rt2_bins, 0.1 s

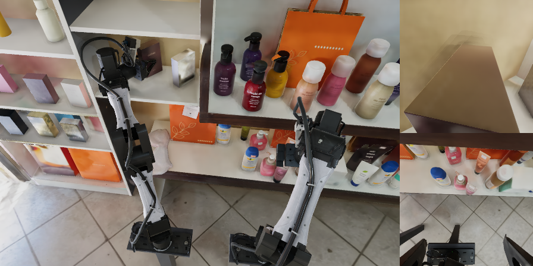R 191 -225 312, 49 -2 -87, 1 -100 3, 92. L 536 302 393, 85 -53 -8, -52 -85 3, 44. Camera -287 19 955, 65 7 -76, 11 -99 1

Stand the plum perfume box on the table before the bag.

0 128 128 128 128 128 128 0 128 128 128 128 128 128 157
